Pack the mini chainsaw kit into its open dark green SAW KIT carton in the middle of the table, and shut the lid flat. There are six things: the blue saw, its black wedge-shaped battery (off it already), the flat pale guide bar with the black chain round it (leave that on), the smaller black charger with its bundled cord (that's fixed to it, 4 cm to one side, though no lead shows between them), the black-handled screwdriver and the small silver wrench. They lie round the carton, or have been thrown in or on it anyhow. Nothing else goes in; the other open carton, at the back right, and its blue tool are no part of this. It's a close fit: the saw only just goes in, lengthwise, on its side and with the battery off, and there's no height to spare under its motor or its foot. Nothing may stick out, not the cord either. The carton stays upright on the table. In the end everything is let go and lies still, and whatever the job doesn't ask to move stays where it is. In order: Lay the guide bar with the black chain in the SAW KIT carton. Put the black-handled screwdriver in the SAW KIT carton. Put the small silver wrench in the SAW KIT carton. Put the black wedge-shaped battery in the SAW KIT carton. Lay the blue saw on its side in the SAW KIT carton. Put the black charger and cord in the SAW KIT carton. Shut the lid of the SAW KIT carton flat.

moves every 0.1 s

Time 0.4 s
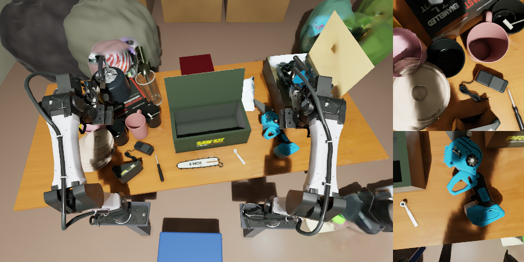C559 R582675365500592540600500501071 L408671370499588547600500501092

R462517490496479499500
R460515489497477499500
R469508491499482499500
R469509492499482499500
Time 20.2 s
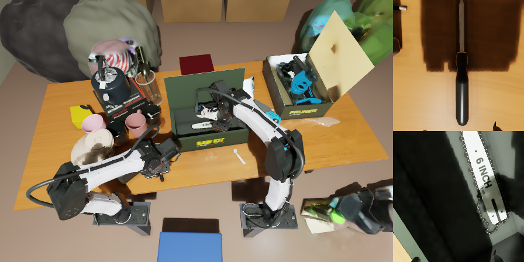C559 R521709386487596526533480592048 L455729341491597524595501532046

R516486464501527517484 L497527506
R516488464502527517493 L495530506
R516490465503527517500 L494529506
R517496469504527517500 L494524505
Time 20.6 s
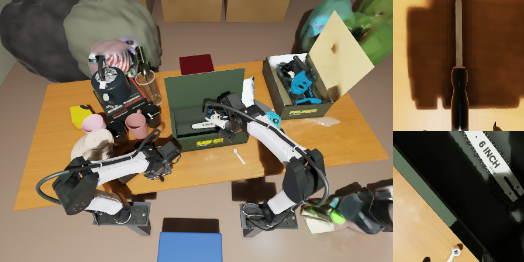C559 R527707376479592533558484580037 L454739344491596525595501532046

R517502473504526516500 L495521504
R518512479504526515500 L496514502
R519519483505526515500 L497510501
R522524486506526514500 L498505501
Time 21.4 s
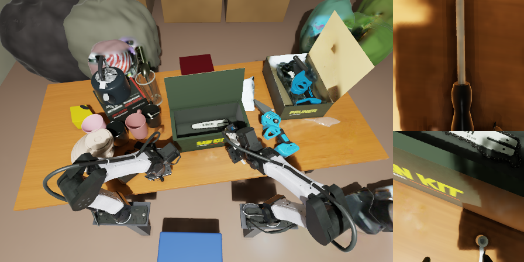C559 R537723365474578557590497544037 L454743345491596525595501531045

R524522492509524508500 L497502499
R520516493508520505500 L498502499
R517512495507518504500 L498502499
R515509497507516503500 L498502499
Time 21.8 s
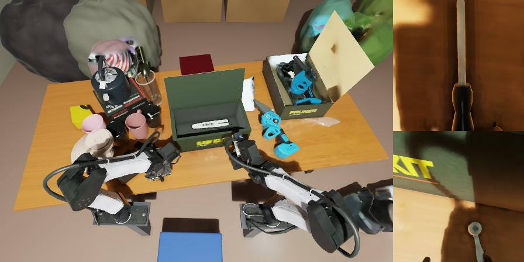C559 R541730363480573566596501528037 L454743345491596525595501531045

R514508497507514503500 L498502499
R513505497507512502500 L498502499
R512503498506511502500 L498502498
R510501499506509501500 L498502498
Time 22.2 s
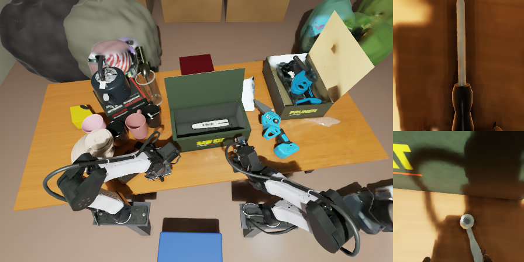C559 R544733362485570570598502520037 L454743345491596525595501531045

R510501499506508501500 L498502499499500501460
R510503498506508501500 L498502498499500501460
R510504497505508501500 L500502498499500500478
R508501498504507501500 L501502497498500500486
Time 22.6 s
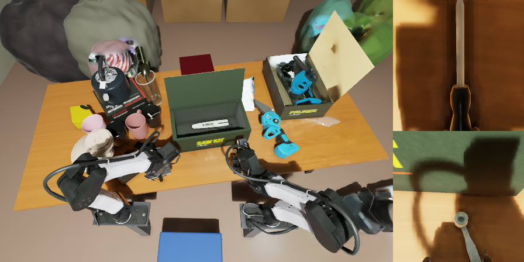C559 R545735361487567573599502515037 L453743345490596525595502532014

R507499499503506500500 L501502498498500499486
R505498499503504500500 L501502498499500499486
R505498499503504500500 L501502498
R504498499503503500500 L500502498
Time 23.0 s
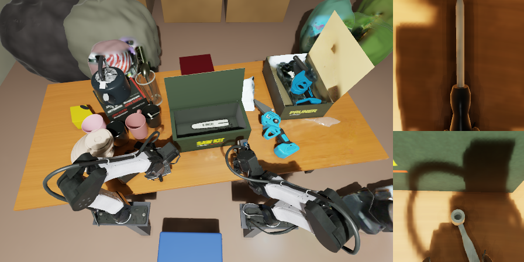C559 R546735361489566574599502513037 L453743345490596525595502532014

R504497500503503500500 L500502498
R502496501 L500502498
R501498501 L500502498
L500502498
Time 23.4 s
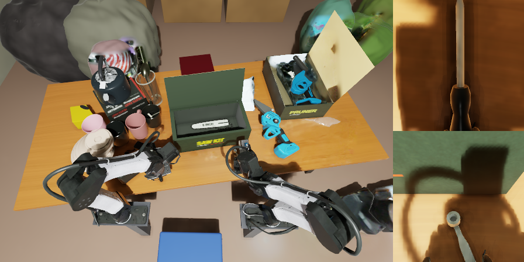C559 R547734361491565576599502511037 L453743345490596525595502532014

L500502498
L500502498
L500502498
L500502498
L500500499
L501498500
L501492502
L502485504
L504475505
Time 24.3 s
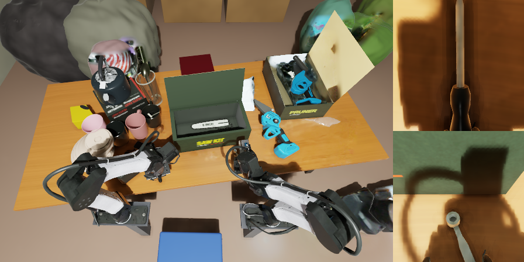C559 R547734361491564576599502511037 L451743344488597521595505532014

L508466509
L512455513504503496490
L513448515505505496490
L516445518506511496490
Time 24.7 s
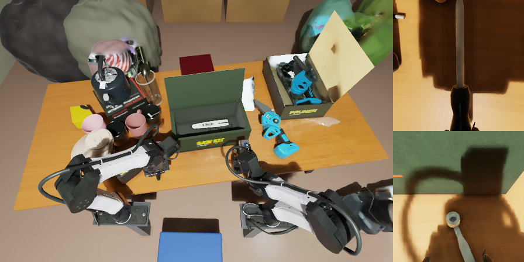C559 R547734361491564576599502511037 L452733344486597519595508529014

L518445520506517497490
L519446522505522498490
L519446522505525499490
L519448523504527500490
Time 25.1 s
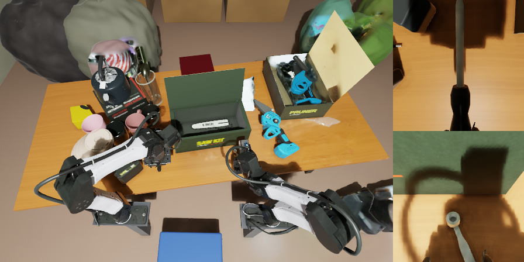C559 R547734361491564576599502511037 L457719350490597522599508509014

L518451522503528501490
L520458524503528502490
L523464526504529501490
L526474530504529502490
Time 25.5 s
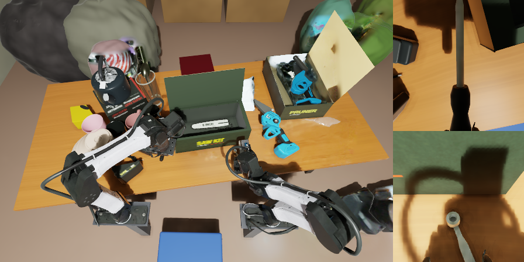C559 R547734361491564576599502511037 L463709357494597525598511482014

L527481533504529502490
L528485535504529503490
L530486536505529502490
L532485537506529501490
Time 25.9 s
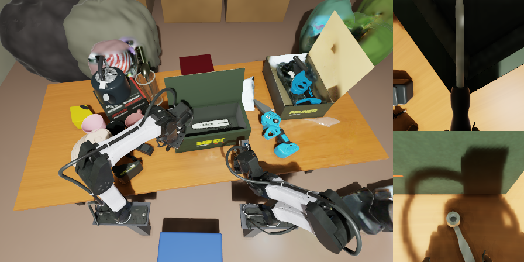C559 R547734361491564576599502511037 L472709367496597526589515456014

L532484537506529501490
L532484538506529501490
L533484538506529500490
L533485538506529500490
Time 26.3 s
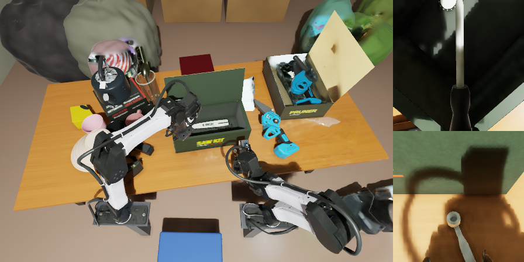C559 R547734361490564576599502511037 L481709379501596528573519434014

L533484537507529500490
L533484537507529499490
L533484537507529499490
L533484537507529499490
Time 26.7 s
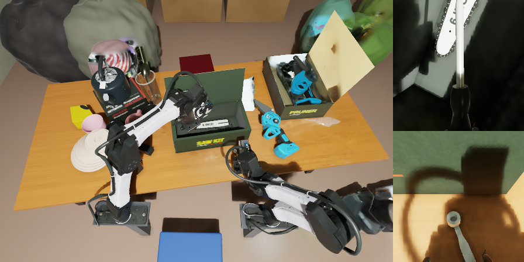C559 R547735361490564576599502511037 L491709391508595530552522417014

L533484536507529499490
L532486533507529499490
L531487532506528498490
L526494526505524498490
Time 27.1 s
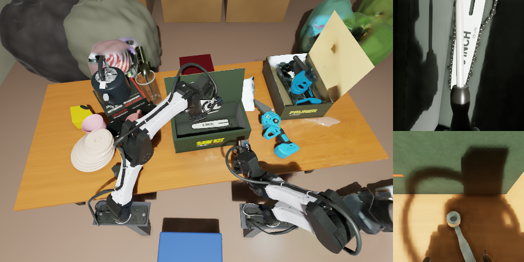C559 R547735361490564576599502511037 L501710402515594531528526407014

L523501521505521498490
R499504505 L516512513503514498490
R497507510 L513519509503509497490
R497516517 L506525506501505497490
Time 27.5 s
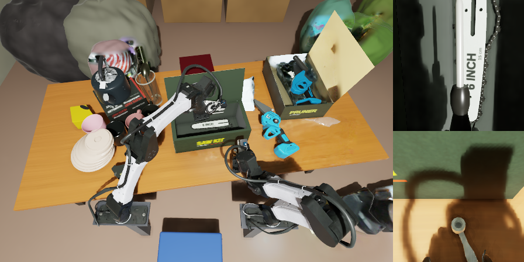C559 R545736363489563577599503512037 L506718407520593531515528405014

R496520522498499499500 L500532502499503499490
R498522522497499498500 L500528504
R498516520 L501524504
R496506518 L501516503
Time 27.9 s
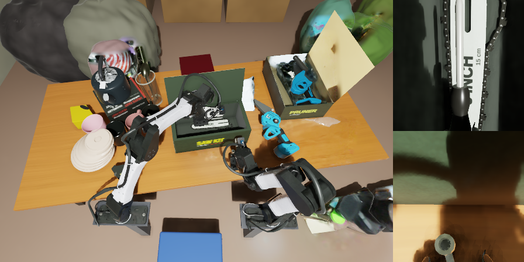C559 R544743369489565575599503512037 L506729408521593530514527405014

R497502514 L502515503
R499503510 L502513503
R500503508 L503512503
R501504506 L502510502
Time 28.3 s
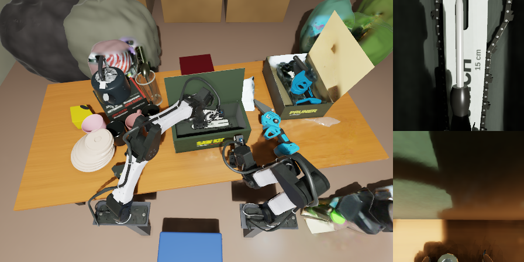C559 R543743372489564576599503512037 L506735408521593530514527405014

R502504504 L503507502
R502504503 L503505502
R503504503 L503504501
R503504503 L503504501
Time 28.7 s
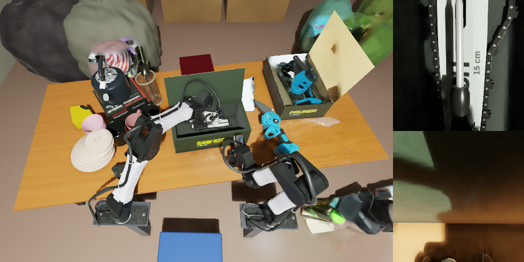C559 R543743372488564576599504512037 L506738408521593530514527405014

R502504501 L503504501
R502504499 L503502502
R502504499 L503500501
R502503498 L503498501
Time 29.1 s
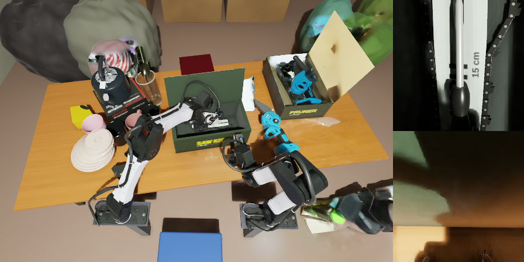C559 R543743373488564576599503513037 L506740408521593530514527405014

R502503498 L503498501
R502502499 L502498501
R502502498500501500464 L503498501500500499516
R501502498500501500464 L503498501500500499516
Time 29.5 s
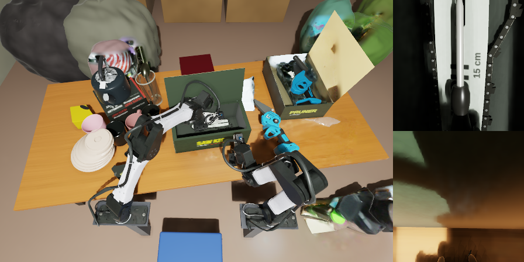C559 R543743373488564576599504513015 L506739409521593530514528405022

R503503498499501499486 L502498501500500499513
R503503497499501499486 L502500497
R503503498500501499486 L502500497
R503502498 L502500497
R503503497 L502500498
R503504497 L502500498
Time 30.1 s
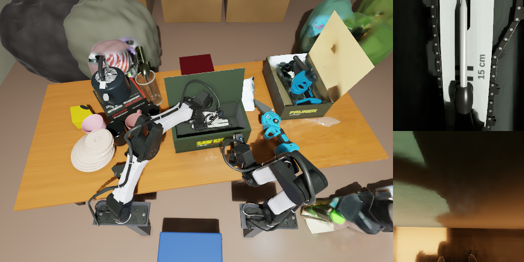C559 R543743373488564576599504513015 L506739409522593530514528405028

R503503497
R503503497
R503504497
R503503498
R503504497
R503503497
R503503497
R503503497
R503503497
R503503497
R503503497
R502502498
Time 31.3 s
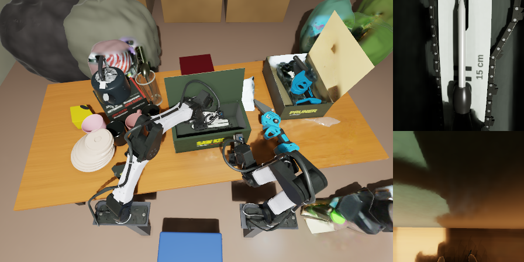C559 R543743373488563576599503513015 L506739409522593530514527405029

R502502498
R501502498
R501502499
R502502499
R502502499
R501502499
R501502498
R501502499
R501502499
R501502499 L500497501
R501502499 L500495502
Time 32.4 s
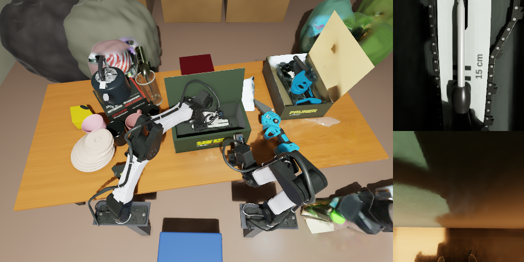C559 R543743373488563577599503513015 L506739409522593529514527405029

R502502499 L501488502
R501502499 L501481503
R501500499 L503467502
R501498499 L503456500503500498500
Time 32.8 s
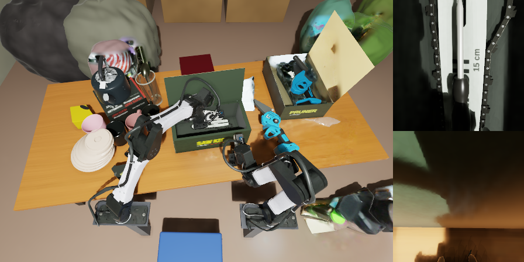C559 R543743373488563577599503512015 L505736408520594527514524404029

R500494499 L503448499503500498500
R499490499 L504441499504500497500
R498487501 L506439501506500495500
R496477503 L502436497507500495500
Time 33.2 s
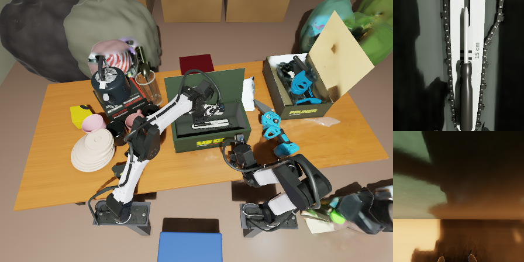C559 R545743371492567574599500511015 L505725407518595525514523404029

R493468504503499503490 L497432492506499496500
R491457506505499505490 L488434486506498496500
R488448510508499506490 L481437483508496494500
R484444517511499508490 L477448481506495495500
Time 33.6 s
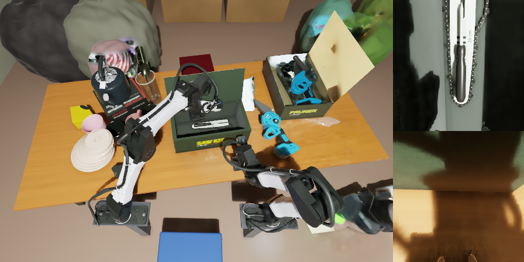C559 R548742366496574568599495511015 L501712402519595526516523404029

R480437522514497510490 L471463479504494497500
R480436520513495510490 L467477477502493498500
R480436518512493509490 L461483475500492499500
R479442519512493510490 L469481484502493499500
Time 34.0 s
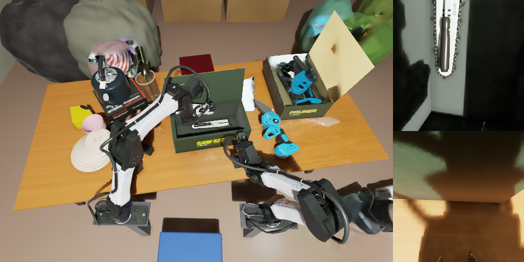C559 R547734366494573568599495513015 L492709394517596524521521405029

R477442517511490510490 L470478485503493498500
R477443514509487509490 L467480480502493498500
R476437513509484509490 L460482476501492498500
R476441515511486510490 L469481484503493497500
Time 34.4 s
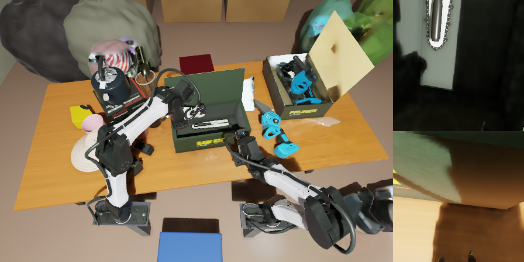C559 R545728366488575565597496522015 L482707388514596523528519406029

R476441514511484510490 L470481483503493497540
R477441511509483509490 L468485479502493497540
R476436510510481508490 L462486474500492498540
R477439512512484509490 L471485481502494497523
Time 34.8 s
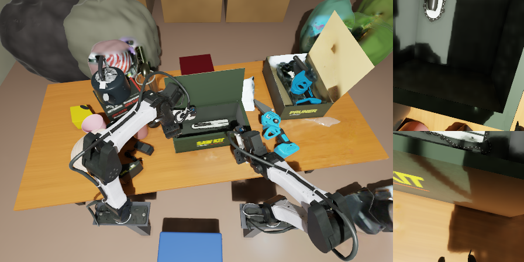C559 R543722366480577561594497534015 L472705382513596523534518408084

R475442512512483509490 L471486479501494497512
R475445511510482508490 L468491475499494497500
R473443512510480508490 L462491471499493497500
R476449513510484508490 L473490478500495497500
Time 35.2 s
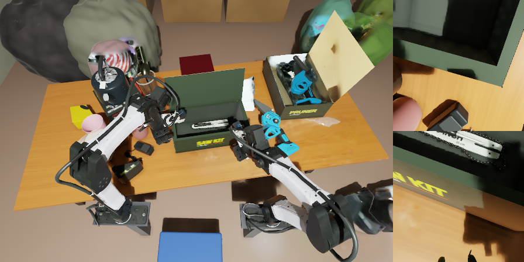C559 R540716366471577557588498547015 L462704376512597522541516410091

R473456514510483507490 L474493477500495497500
R470460516509482506490 L471499475499494497500
R466460518508480506490 L464502469498493497500
R471460516509484507490 L474498477500495497500
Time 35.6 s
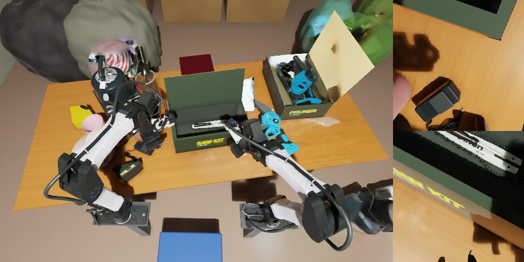C559 R535716369465579550581499559015 L452705370511597520548513413091

R470460516510484508490 L475499477500496497500
R468461517510482507490 L472504475499496497500
R464461519509480507490 L466507470498495497500
R469461516509484507490 L477503476500498498500
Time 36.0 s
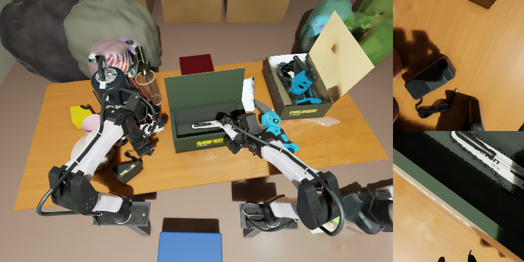C559 R529715372459580544572499569015 L443706363510598518555510417091

R469461516510483507490 L477503476500498498500
R466461517510482507490 L474506474500497497500
R462462518510480507490 L467508470499496497500
R467463514509483508490 L478505477
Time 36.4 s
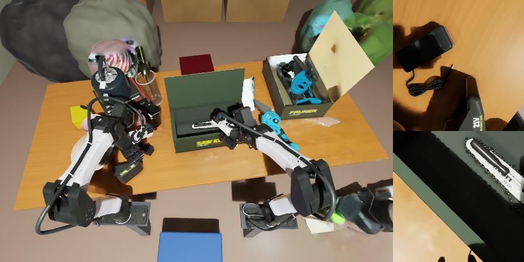C559 R524715375455581537563499578015 L433709356510598517561507421091

R467462514509483508490 L479505478500500497500
R464461516509481507490 L476508475499499497500
R460461519510479507490 L470509470499497497500
R464461518512483509490 L481506478
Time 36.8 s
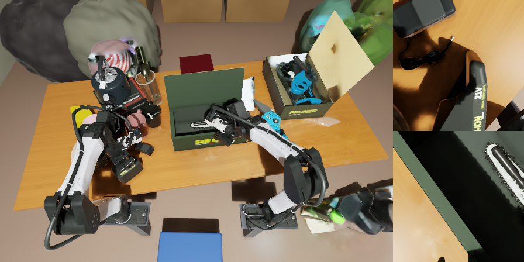C559 R518716377452583527551501586015 L423711350510598514567504426091

R464461519512482509490 L481507479501501498500
R462461521511481508490 L478509476500500497500
R459460523512480508490 L475510473500499497500
R455461525513476508490 L481508477501502498500
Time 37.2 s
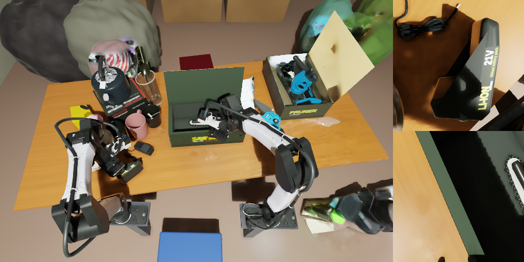C559 R511716380450584518536501593015 L413713343511599512573501431091

R452461526512474508490 L486507481502504498500
R451462532513471508490 L494505487502505498500
R453463535514470509490 L500503492502505499500
R459466538515471509490 L505502495503505499500
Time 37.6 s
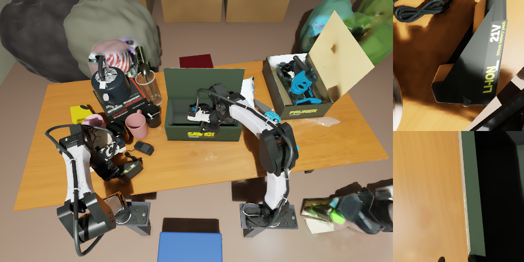C559 R501716386449586502512505599015 L410714341512599512572500430091

R463469540516473510490 L505502495502503499500
R470480534517479511490 L505502495502502499500
R476492530517484511490 L505502495502502499500
R482506525516490510490 L504501497
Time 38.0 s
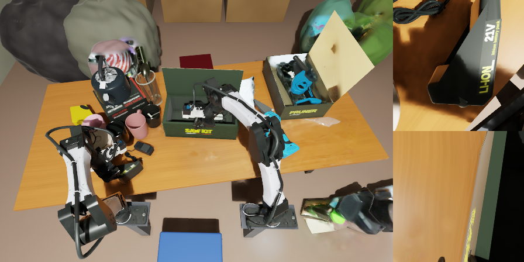C559 R495716389444583494491501600015 L411715340512598513571501429091

R486519523513494508490 L502501498
R491533520510497504490
R499545515507500499490
R502554515505501496490
